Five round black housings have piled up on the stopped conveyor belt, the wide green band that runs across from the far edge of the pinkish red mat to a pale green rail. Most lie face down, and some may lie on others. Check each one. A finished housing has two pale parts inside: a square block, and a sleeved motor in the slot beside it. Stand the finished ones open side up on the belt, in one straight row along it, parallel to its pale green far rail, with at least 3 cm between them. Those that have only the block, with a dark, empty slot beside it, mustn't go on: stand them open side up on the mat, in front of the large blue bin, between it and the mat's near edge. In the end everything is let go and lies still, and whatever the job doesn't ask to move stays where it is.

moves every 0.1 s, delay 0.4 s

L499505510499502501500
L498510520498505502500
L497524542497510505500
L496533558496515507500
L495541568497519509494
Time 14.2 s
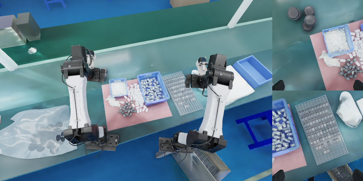C561 R582665353502588548600500496094 L446664360505588547600499492095

L496545570499521509494
L497547567501522509493
L498548564501523509500
L499549559502522508500
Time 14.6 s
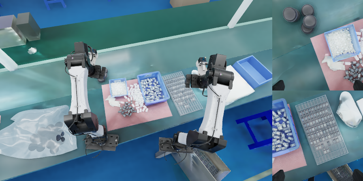C561 R582665353502588548600500496094 L444674371506592539599500484094

L499550554501522507500
L500543542501518506500
L501534534502516505500
L502522524503512504500
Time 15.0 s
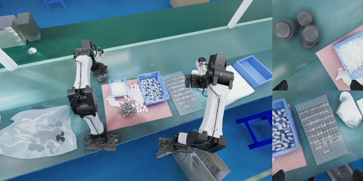C561 R582665353502588548600500496094 L442693390507595531593505464086

L502513519503510503500
L501508514502507502500
L501506511501505502500
L501504507501504501500
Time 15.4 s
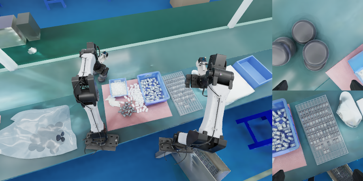C561 R582665353502588548600500496094 L441710401508596527586507449086

L502502505
L502500504
L502500502
L502501501
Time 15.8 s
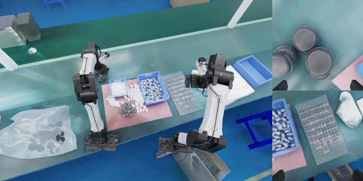C561 R582665353502588548600500496094 L440713405507596528583510444086

L502501501
L502501501
L502500501
hold
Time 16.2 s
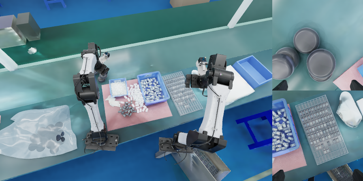C561 R582665353502588548600500496094 L440713406507596529582511444086

hold
hold
hold
hold
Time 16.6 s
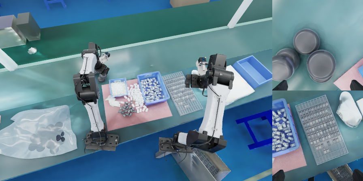C561 R582665353502588548600500496094 L441714406507595529581511443086

hold
hold
hold
hold
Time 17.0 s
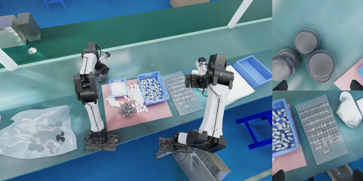C561 R582665353502588548600500496094 L441713406507596529581511443086

L501510502499500498500
L501521502497500496500
L501529503497499495500
L501532504497499495500
L501528503499499496500
L500526502500499497500
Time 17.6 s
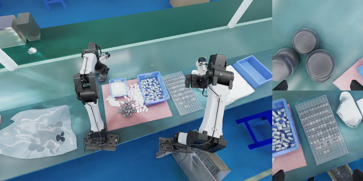C561 R582665353502588548600500496094 L441715406508596527581510442086

L499524501
L498522502
L498518502
L498516500
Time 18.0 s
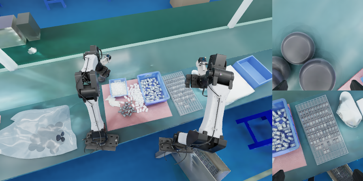C561 R582665353502588548600500496094 L442723407512596524581505441086

L498511499
L498509498
L498508498
L498508497
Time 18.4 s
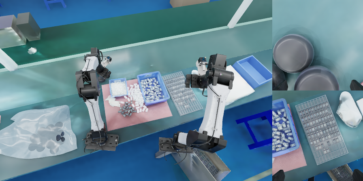C561 R582665353502588548600500496094 L443728408512596525581505441086

L498508496
L498508496
L498506496
L498503498
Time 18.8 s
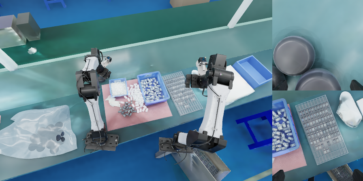C561 R582665353502588548600500496094 L442728409512596526581505441086

hold
hold
hold
hold
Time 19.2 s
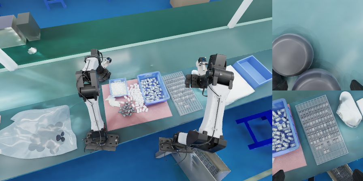C561 R582665353502588548600500496094 L442730407513596525581504442086

hold
L500500500499500500465
L500500500499500500465
L500500500500500500480
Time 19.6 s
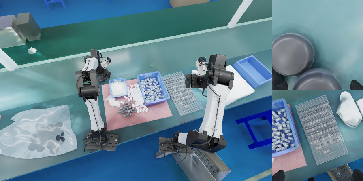C561 R582665353502588548600500496094 L442730408513596525582504442086

L500500500500500500492
L500500500500500500492
L500500500500500500492
R494499507501501504500 L500487500
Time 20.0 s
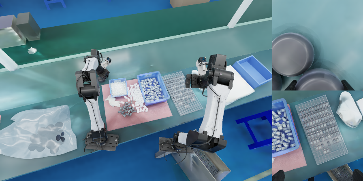C561 R582665353502588548600500496094 L442730408513596525582504442060

R489499515502501508500 L500475500
R475497531503502518500 L504460506504496497490
R461494546504503526500 L508449514509492494490
R445491556503504535500 L517449523516485486490
R435490559501505541500 L525447531523479480490
R428490555497506544500 L532443536529477474490
R423489551494506546500 L535441537531476470490
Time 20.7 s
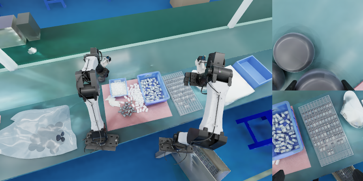C561 R579665358496588547600508494094 L442727408514596524583502444060

R419489544489505546500 L539436535532479465490
R418489540485504546500 L541429533533481462490
R417489533480502545500 L541420524532486459490
R417491528477500544500 L542412517533489457490
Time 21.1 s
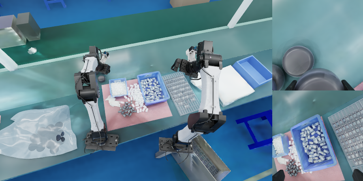C561 R560665376467583546590541490094 L447720413522589541592494462060

R418491520473498541500 L543405504531494456490
R420491514471496539500 L543402493530499455490
R428491508471495534500 L542400479528505456490
R436492502471494530500 L540400467526509457490
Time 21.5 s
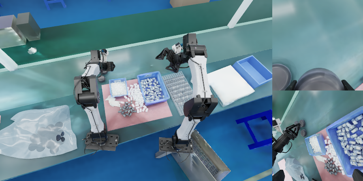C561 R536665388438570535567571477094 L458712417537568564593469479060

R449492498475495524500 L537406456524513461490
R458492496478495520500 L534411449522515465490
R470492495483495515500 L528422451520515473490
R477492496487495512500 L522432454518514479490
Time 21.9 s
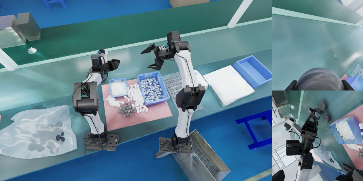C561 R512667393417553515542580457094 L470698414554536576574437477060

R483495497491496509500 L516443463517511485490
R486497495492497507500 L512453469515508489490
R489498495494497506500 L509461476513506493490
R491500496495497504500 L506465480512504495490
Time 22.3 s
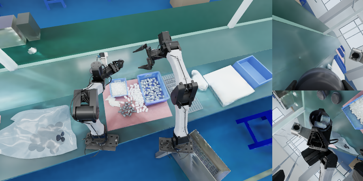C561 R501666393409541503532575442094 L479683401569507572546419463060

R493501496496497503500 L504468484512503497490
R494501496496497503500 L503471487512501498490
R494501496496497503500 L503474490511500499490
R494501495497497503500 L502475491511500500490
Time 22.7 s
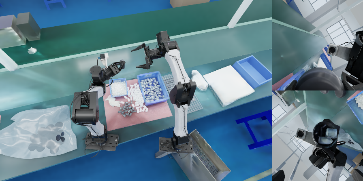C561 R498665393407537501529574439094 L483677395575496567534416457060

R495501496497498502500 L502476491511500500490
R496500496 L502476491511500500490
R498501498 L502479492510500500490
L501486495507499500490
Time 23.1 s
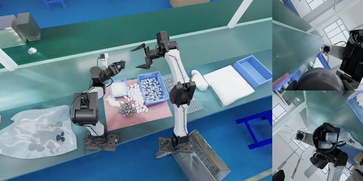C561 R498665393407536499528573438094 L483675394576494565531416455060

R501502500 L500495499
R501502501
R501502501 L499503502
R501502501 L499503502
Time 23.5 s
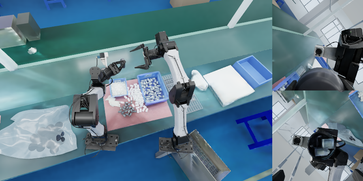C561 R496664391406534497528573438094 L484670391576488564531420448060

L499503502
L499502502
L499502502
L500502502
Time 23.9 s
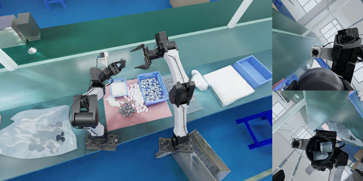C561 R496665391406534497528572437094 L484669391576487563531421447060

L500502501
hold
hold
R491502499
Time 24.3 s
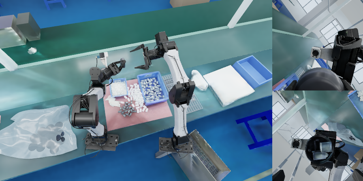C561 R496665391406534497528572437094 L484669391576487564531421447060

R481504498
R471505497
R465497495505500500500
R468489497508501501500
R474484499510502501500
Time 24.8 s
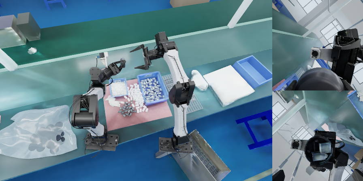C561 R496667392406534496528571435094 L484669391576487564532422447060

R482481502510503502500
R486482502509503501500
R490482502508502501500
R492481501508502501500
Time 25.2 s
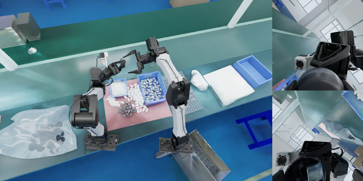C561 R485675389407535492531566432094 L484669391576487564532421447060

R495481500507502501500
R497482499507502501500
R499482498507501501500
R499481498507501501500
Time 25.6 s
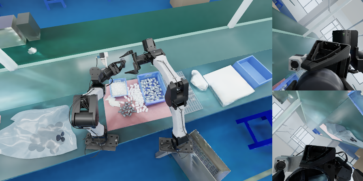C561 R481676390407535493530568433094 L484669391576488564532421447060

R499479497507501501500
R499479498507501501500
R500481497506501501500
R500486498505500500500
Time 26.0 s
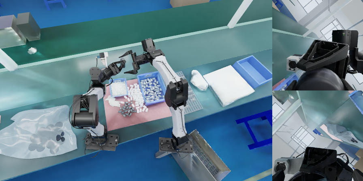C561 R480676390406535494530568433094 L484669391576488564532421447060

R500495499
R500502501
R500503501
R500503501
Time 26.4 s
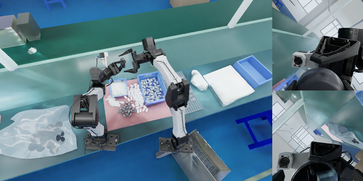C561 R480672390406534496528572436094 L484669391576488564532421447060

R500503501
R499503501
R499504501
R499505501
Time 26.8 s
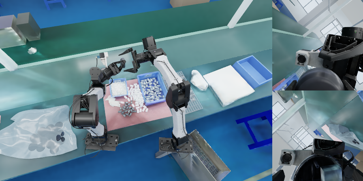C561 R480670389406534497528572437094 L484669391576488564532421447060

R499505502
R499506502
R499505502
R499505501
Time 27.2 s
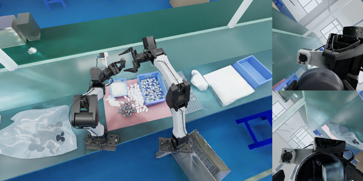C561 R480670389406534497529573438094 L484669391576488564532421447060

R500503501
hold
hold
hold
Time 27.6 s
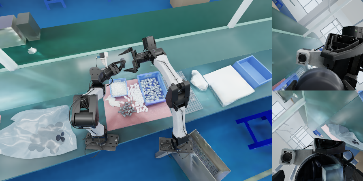C561 R480670390406535497529573438094 L484669391576488564532421447060

R500500500500500500460
R500500500500500500460
R500500500499500500474
R500499500500500501491
R500499500500500501491
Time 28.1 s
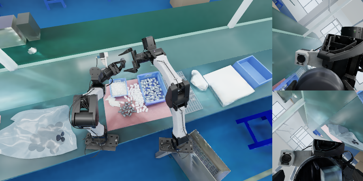C561 R480671390406535497529572437085 L484669391576488564532421447060

R500500500500500501491
L500500499499501500520
L500500499499501500520
L499500500499501500515
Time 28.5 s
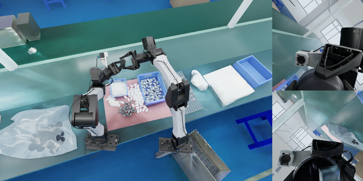C561 R480671390406535497529572437060 L484669392575487565532421447060

R501500499
R510499503 L489499499499499500500
R519498507 L480498499498499499500
R523507515506500496490 L471501516491494497500
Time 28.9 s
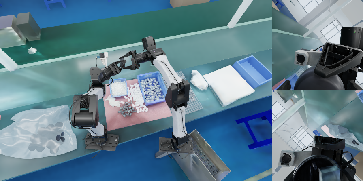C561 R479671390406535497529573438060 L484669391576488564532421447078

R525517523513500491490 L467503533484490495500
R519532528522500484490 L469508555476485493500
R511544529528499477490 L468515571470480492500
R508549530532498472490 L464529576464475492500
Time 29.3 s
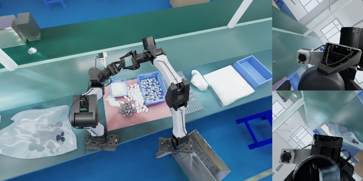C561 R481671391406534496529573438060 L481670391575489565532420449078

R507549531535496470490 L460539575460472492500
R508547530535493467490 L456548566458470494500
R510545530535492466490 L454553559458469496500
R514543531534490464490 L452557545457469499500
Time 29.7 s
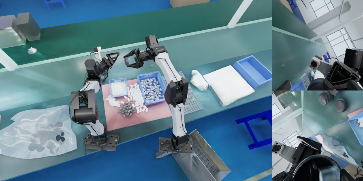C561 R486679400411544505537580453060 L472670407567498575532411469078

R518543529532489463490 L450560536457468501500
R520539528531487462490 L449562521457469504500
R521538526529486461490 L449563511457469506500
R522535525527485459490 L449562496456470508500
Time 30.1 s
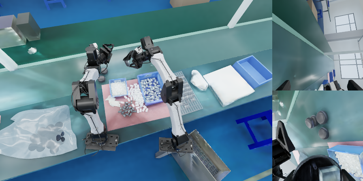C561 R486692408424563518560578482060 L462680428547523585529405511078

R523533524526485458490 L448561485456470510500
R524534523523484459490 L448556471456471513500
R525535521520485459490 L448552461456472515500
R521538521516487466490 L451544452457475517505
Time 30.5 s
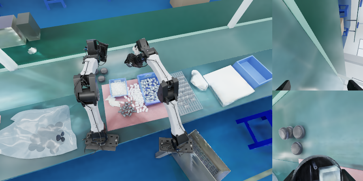C561 R490704416443576531582556512060 L449694438523555580522417551078

R517540520512490473490 L454537446459478518505
R511539517509494482490 L460529445464482516500
R507540515506497488490 L465522447468485515500
R504535511504498492490 L471515455475488512500
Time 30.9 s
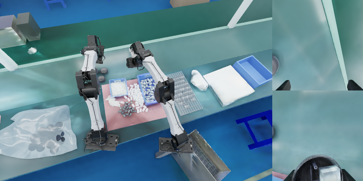C561 R494714422465584541591521534060 L438707435500582557512444582079

R502527510503499495490 L476510464480491511500
R502518506503499496490 L481508471485493508500
R502513505503500496490 L484506477488494507500
R503509503502500496490 L486506482491495506500
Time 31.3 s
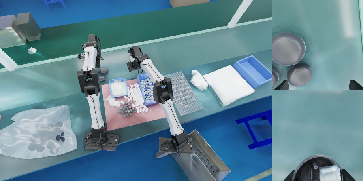C561 R497726426475586545591505542060 L429713425483594530505471596083

R502503503502500497490 L488505486493496505500
R502502503502500497490 L489506489494496504500
R502502502501500497490 L490505490495496503500
R503503501501500496490 L490505491495496503500
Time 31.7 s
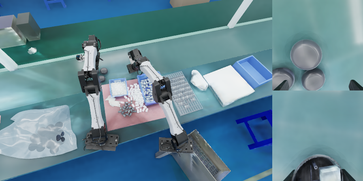C561 R497732427475586545590504542060 L427714419477596519502481598083

R503503501501500496490 L490505491495497503500
R502503501501500497490 L492505492496497503500
R501503500 L494503494497498502500
R501503500 L498501497
